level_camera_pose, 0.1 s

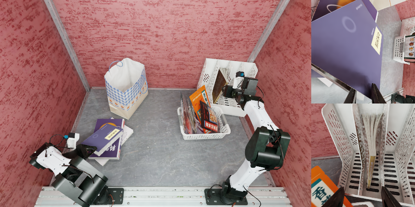R 445 643 655, -3 52 86, 99 12 -4, 55. L -297 741 311, 53 61 59, 64 -74 20, 21. Camera 885, 2 77 64, 100 -2 0
R611661414497552586599512496055 L426685328553561559564426520021

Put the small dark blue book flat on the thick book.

L429686326560559554557421524020
